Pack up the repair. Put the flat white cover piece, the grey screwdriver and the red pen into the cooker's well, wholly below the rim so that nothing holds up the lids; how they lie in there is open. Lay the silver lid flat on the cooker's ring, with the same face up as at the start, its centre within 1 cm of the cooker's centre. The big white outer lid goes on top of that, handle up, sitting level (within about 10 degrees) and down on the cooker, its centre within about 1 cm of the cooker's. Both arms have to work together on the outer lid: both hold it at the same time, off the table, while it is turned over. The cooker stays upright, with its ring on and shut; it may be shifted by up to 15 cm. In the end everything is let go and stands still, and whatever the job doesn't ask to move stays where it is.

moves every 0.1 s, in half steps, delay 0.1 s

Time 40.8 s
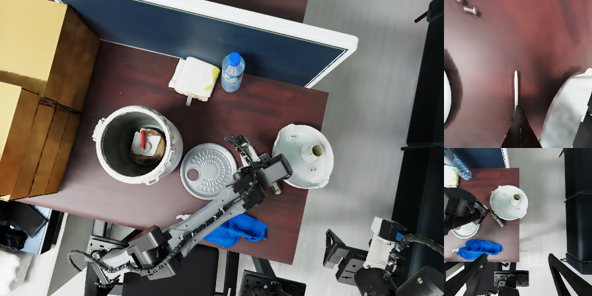C587 R573639210510588547597502475093 L536708250525592531579462548000

L497512496
L498512499499500502504
L498512499
L498512499
L498510499
L498510499
L498506499
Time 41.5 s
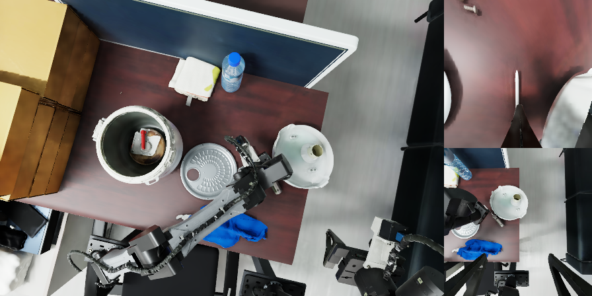C587 R573639210510588547597502475093 L536709250524592531579463548000

hold
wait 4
L500504500500502500517
L500504500500504500517
L500506500500504500511
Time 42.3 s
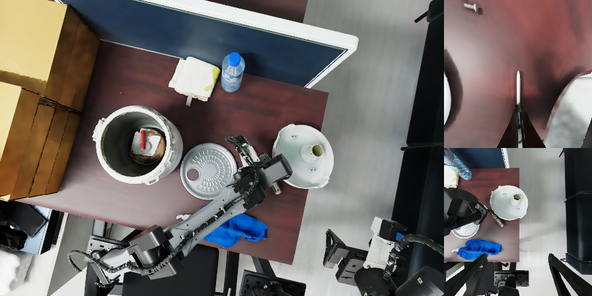C587 R573639210510588547597502475093 L536709250524592530579463548010

L500510500
L500510500
L500512500
L502508501
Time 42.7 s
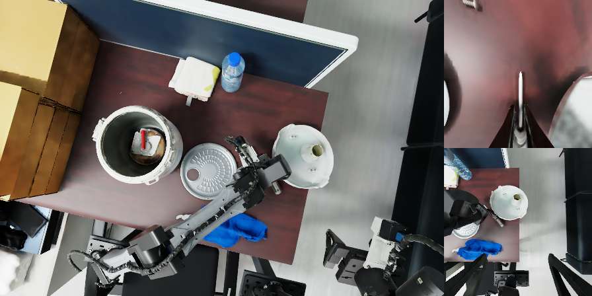C587 R573639210510588547597502475093 L536711250524592530580463548016

L502504501
hold
hold
L500502500498502499494
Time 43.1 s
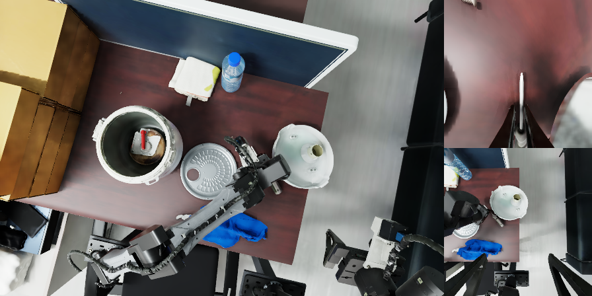C587 R573639210510588547597502475093 L536711250524592531580463548016

L500502500498502499494
L500504500498502499492
L500502500498502499494
L499502497498502499495
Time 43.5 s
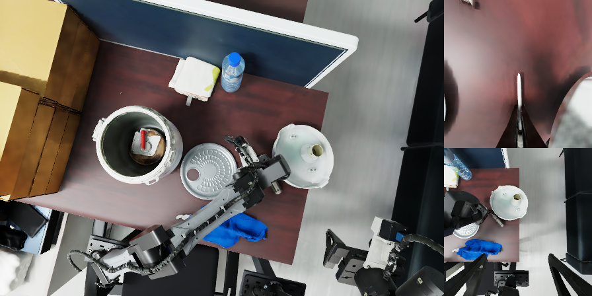C587 R573639210510588547597502475093 L536711250525592531580463547006

L499502497
L497502496
L497502496
L497502496499500502504
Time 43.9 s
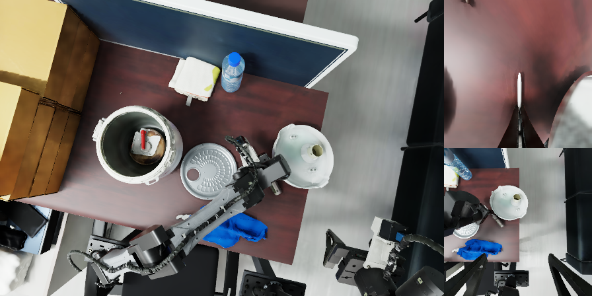C587 R573639210510588547597502475093 L536711250526592531580462547004

L496502495
L495502497
L489474496
L481446494
L450406499502500508500
L423366507507502513500
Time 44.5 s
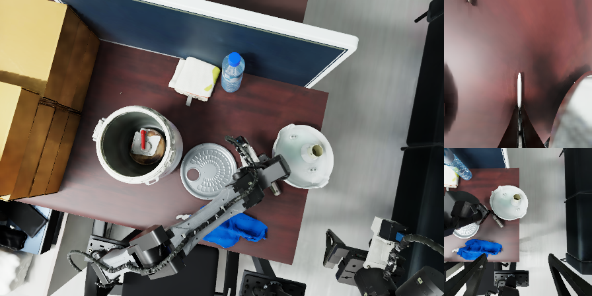C587 R573639210510588547597502475093 L535711249524593529581465547004

L402334523515504513500
L390318541521504512500
L378326546523502515500
L372344543523504520500
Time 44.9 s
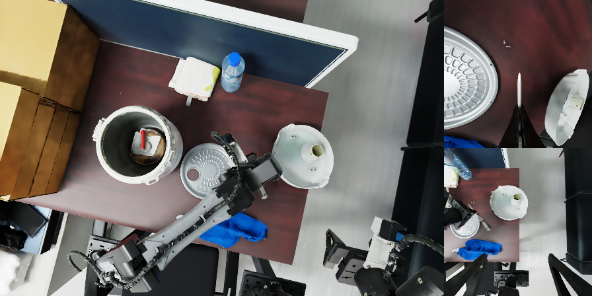C587 R573639210510588547597502475093 L521693250517594530585470544004

L368358538521504523500
L367360537521506523500
L364356538522506522500
L363348540525506521500
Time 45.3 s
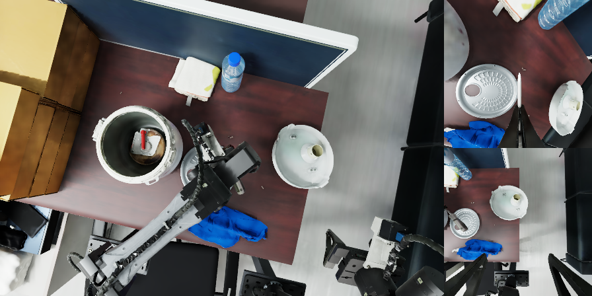C587 R573639210510588547597502475093 L502677255507594535589478541004

L361344539525506521500
L359348538527506522500
L353358537527508522500
L348368534527508525500
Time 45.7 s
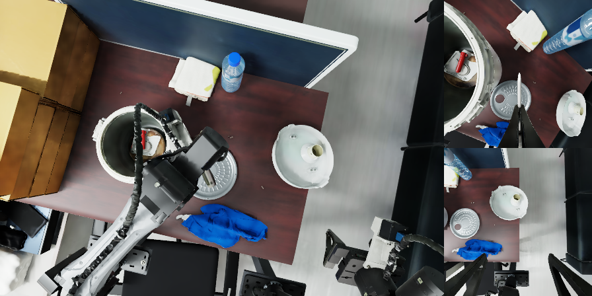C587 R573639210510588547597502475093 L482661262498591541591485538004

L344376536531510527500
L344382541536510530500
L358402540539510529500
L374422539539510529500
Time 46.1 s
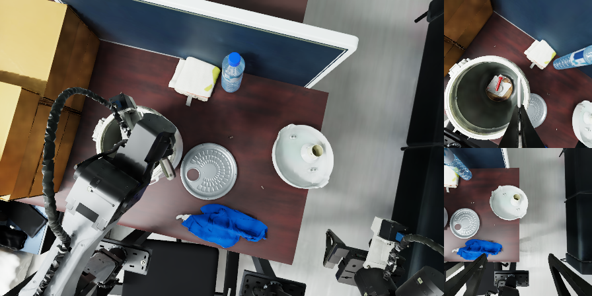C587 R573639210510588547597502475093 L458648267489587548594494534004

L408438538536510522500
L434442541536508518500
L462442534534504510500
L479442525529502505500
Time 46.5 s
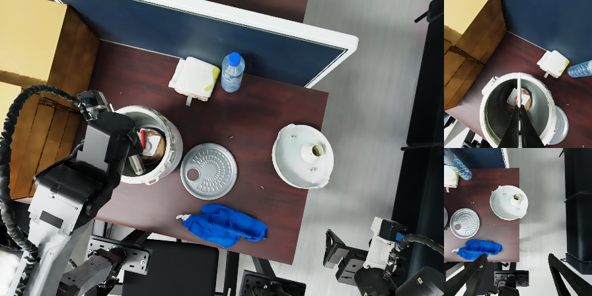C587 R573639210510588547597502475093 L444647270481582555596503529004

L488440521527500501500
L487440515523498499500
L487444511523496499500
L485444510522494498500
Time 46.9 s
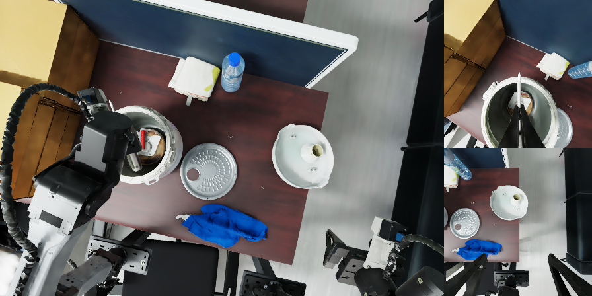C587 R573639210510588547597502475093 L443646272481580557596504526004

L488448509520494497500
L492462507515496497500
L496478507508498498500
L500490504
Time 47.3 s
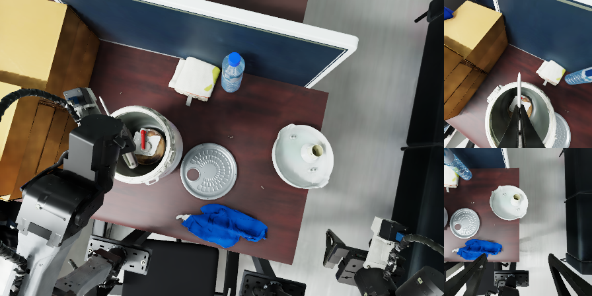C587 R573639210510588547597502475093 L442640273480575563596501528004

L503498504
L503502502
L503508499
L503510499
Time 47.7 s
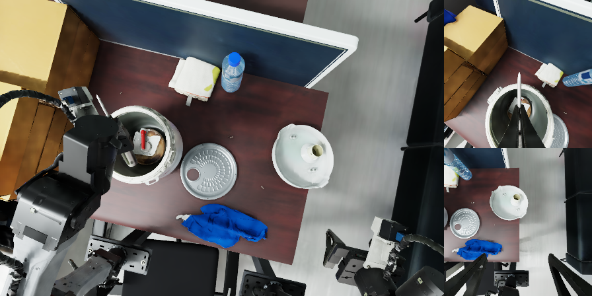C587 R573639210510588547597502475093 L441638273481574565596500529004

L503508499
L503508499
L503508499
L503508499
L503508499
L503508499
L503508499
L503504499
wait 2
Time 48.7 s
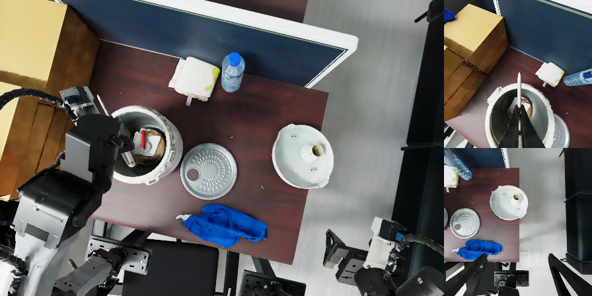C587 R573639210510588547597502475093 L441639273480574564596501529004

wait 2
L499522497
L498546495
L500582488
L504594484506500497500
L509592484513500493500
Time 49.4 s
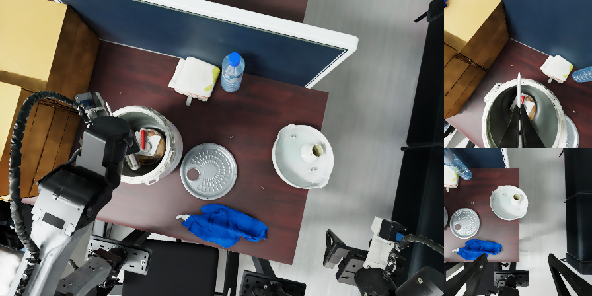C587 R573639210510588547597502475093 L440651271478578559596505528004

L512586491518498492500
L516564500521498491500
L513544505521498491500
L510524506520498493500
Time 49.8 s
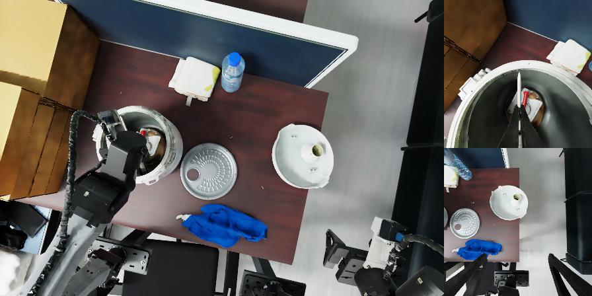C587 R573639210510588547597502475093 L441670267479578558596506528004

L507512504517498494500
L505498503516496495500
L503486504514496496500
L499482502514496496500
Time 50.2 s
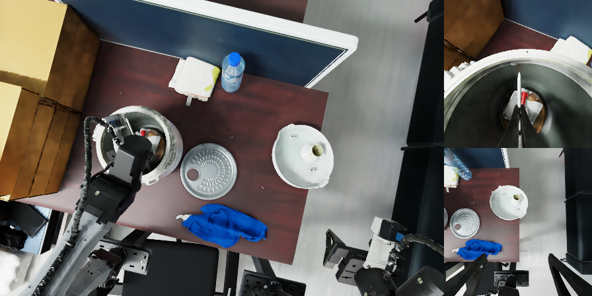C587 R573639210510588547597502475093 L442675267480577561596503528004

L497482501511496497500
L496484500510496499500
L495486497507496499500
L497488498507498499500
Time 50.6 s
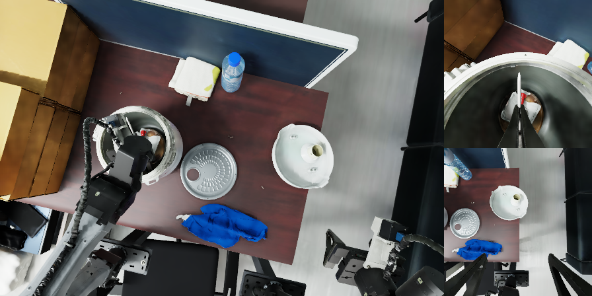C587 R573639210510588547597502475093 L443675267480576562596501528004

L497492498
hold
hold
hold
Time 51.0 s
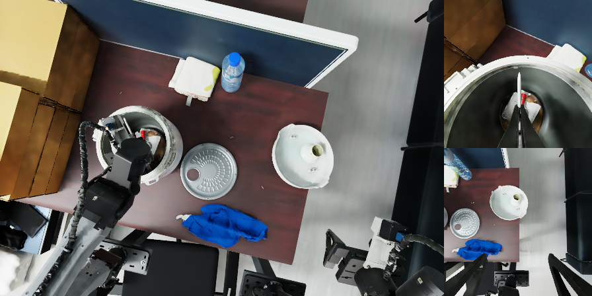C587 R573639210510588547597502475093 L442673267480574564596500529004

L500502500500500500528
L500502500500500500528
L500502500497500501517
L501504498
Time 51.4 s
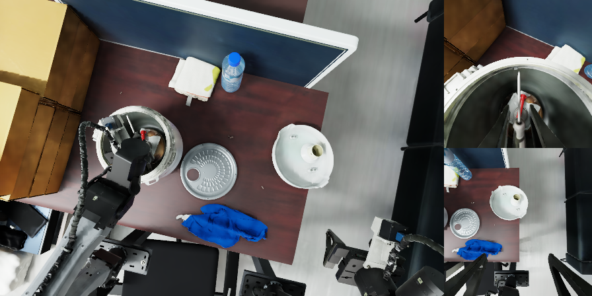C587 R573639210510588547597502475093 L442673268480573565596500529031

L501504498
L501504498
L501504498
hold
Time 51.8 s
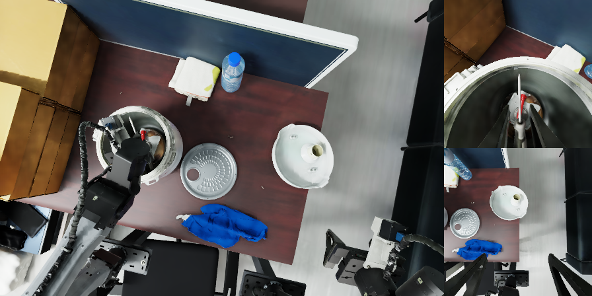C587 R573639210510588547597502475093 L442673267480574565596500529031

hold
hold
hold
hold
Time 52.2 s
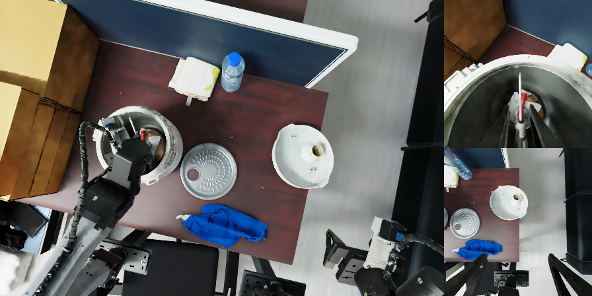C587 R573639210510588547597502475093 L442673267480574564596501529031

hold
hold
hold
hold
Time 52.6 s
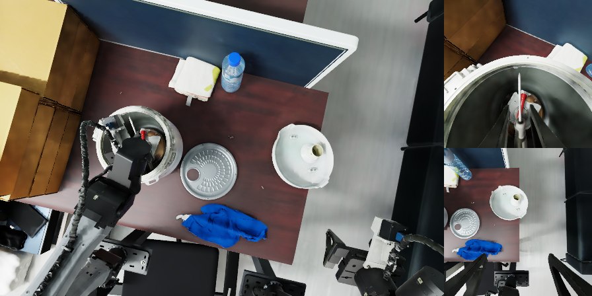C587 R573639210510588547597502475093 L442673267480574564596501529031

hold
L500470500501500498487
L500442500501500498486
L510410494503510504492
L519398483503518511500
